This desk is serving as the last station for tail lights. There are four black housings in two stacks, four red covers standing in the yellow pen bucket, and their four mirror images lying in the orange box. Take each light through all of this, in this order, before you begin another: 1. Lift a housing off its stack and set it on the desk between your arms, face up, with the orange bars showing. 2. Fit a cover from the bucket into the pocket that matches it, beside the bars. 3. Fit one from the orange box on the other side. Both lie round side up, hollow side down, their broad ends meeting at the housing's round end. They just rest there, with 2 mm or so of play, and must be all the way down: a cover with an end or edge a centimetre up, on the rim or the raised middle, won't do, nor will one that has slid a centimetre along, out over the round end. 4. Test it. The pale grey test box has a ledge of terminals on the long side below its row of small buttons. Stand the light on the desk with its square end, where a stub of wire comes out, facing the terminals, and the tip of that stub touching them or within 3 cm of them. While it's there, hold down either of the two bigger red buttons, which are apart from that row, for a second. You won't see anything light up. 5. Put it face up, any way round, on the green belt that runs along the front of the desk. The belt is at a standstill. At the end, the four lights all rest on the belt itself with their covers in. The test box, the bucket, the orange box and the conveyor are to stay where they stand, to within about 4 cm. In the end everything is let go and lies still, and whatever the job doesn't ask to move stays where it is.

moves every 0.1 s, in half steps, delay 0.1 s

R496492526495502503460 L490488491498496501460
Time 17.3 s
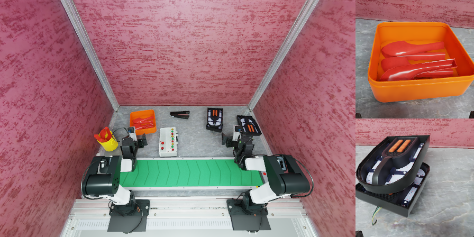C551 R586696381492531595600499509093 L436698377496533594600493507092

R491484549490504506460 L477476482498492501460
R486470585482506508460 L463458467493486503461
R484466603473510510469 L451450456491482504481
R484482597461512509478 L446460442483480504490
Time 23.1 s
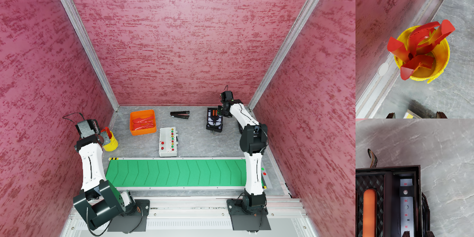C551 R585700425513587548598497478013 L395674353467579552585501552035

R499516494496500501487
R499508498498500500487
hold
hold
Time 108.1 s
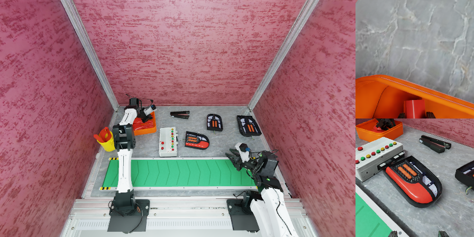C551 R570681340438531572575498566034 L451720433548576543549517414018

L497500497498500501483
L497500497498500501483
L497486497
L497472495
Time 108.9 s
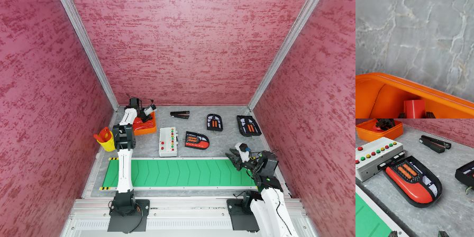C551 R570681340438531572575498566034 L451720431547578542549516414018

L497358512545500500490
L495360519547500501490
L497394520537500500490
L499430514525502500490
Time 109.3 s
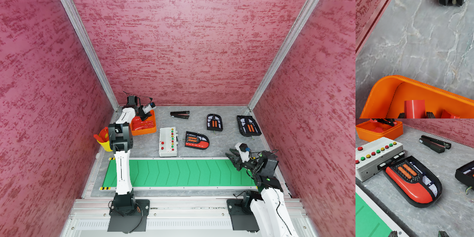C551 R570681340438531572575498566034 L450707430546572552549528418018

L500454508515502499490
L500462502511502498490
L500464500509502498490
L500464500509502498490
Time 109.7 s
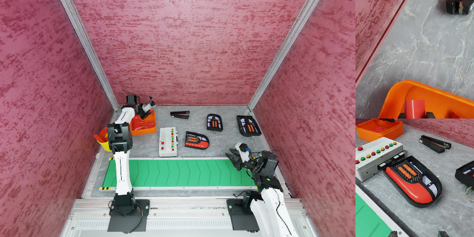C551 R570681340438531572575498566034 L450704432546569555549532419018

L504464501509502498490
L504464501509502498490
L504472501507502497490
L502486500
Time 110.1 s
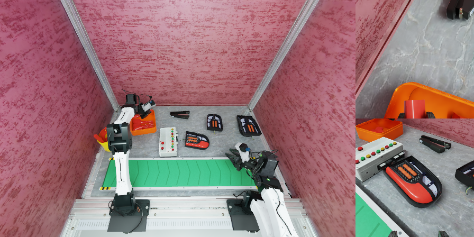C551 R570681340438531572575498566034 L451700432547567558549535420018

hold
L500510498
L499512498
L499512498
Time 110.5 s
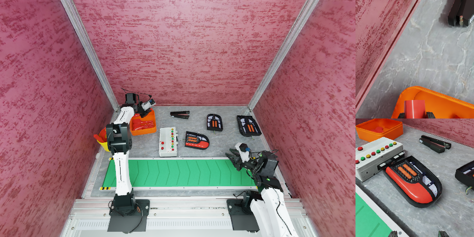C551 R570681340438531572575498566034 L451699432548566558548535420018

L499510498
L498510500
L498510500
L498508500
L498508500
L498508500
L498508500
L498508500
L498508500
L500506500
L498506500
L488500489492488498490
L479490477484478496490
L468480453473460492490
L459454439467446490490
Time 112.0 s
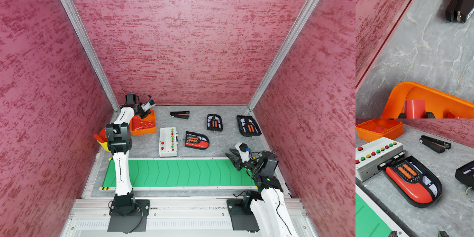C551 R570681340438531572575498566034 L450703429546570554555526420018

L460426425467432490490
L463410420467424490490
L473426405465418492490
L479446397463414493490
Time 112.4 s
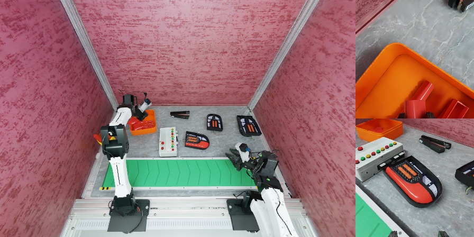C551 R570681340438531572575498566034 L445696418534577554576511436018

L492472385460412495490
L503482380460410495490
L509490373463408500490
L508492370467406502490
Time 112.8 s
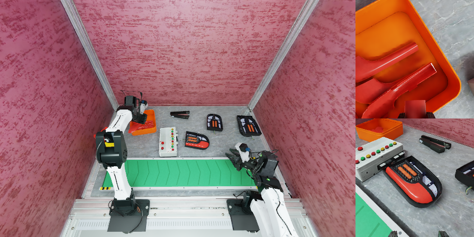C551 R570681340438531572575498566034 L446692399515588545597496475018

L511500363470404507490
L514506362473402512490
L515514358477404521490
L513518355479406528490
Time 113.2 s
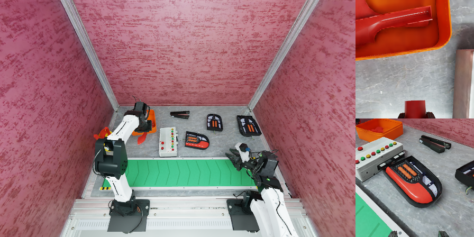C551 R570681340438531572575498566034 L452694381500595533599496511018

L507520354486408536490
L502518352490410543490
L495514353500416553490
L491508352508422563490
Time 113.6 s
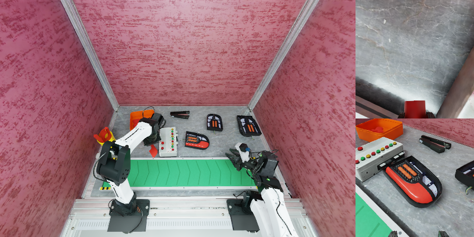C551 R570681340438531572575498566034 L461701358474595515585515551018

L484500359518432572490
L478492367526442580490
L468498392531456579490
L465498414534468574490
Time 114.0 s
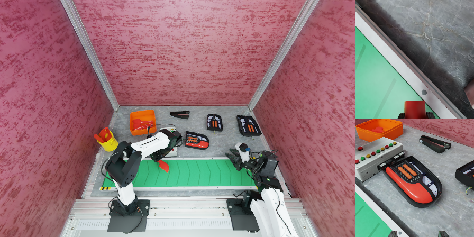C551 R570681340438531572575498566034 L466704339449585510565531569018

L458502449528478556490
L461506474521488540490
L461506493514494526490
L468506497510500521490
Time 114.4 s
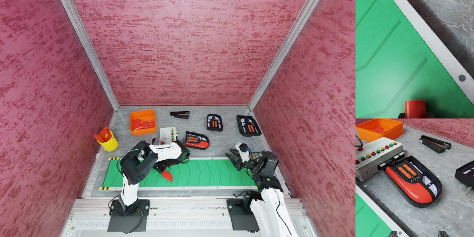C551 R570681340438531572575498566034 L465710330430571510548536580018

L475498502506504518490
L479496501505506515490
R479502501494496499500 L480496499503506515514
R458502505491490496500 L482496498501506515512
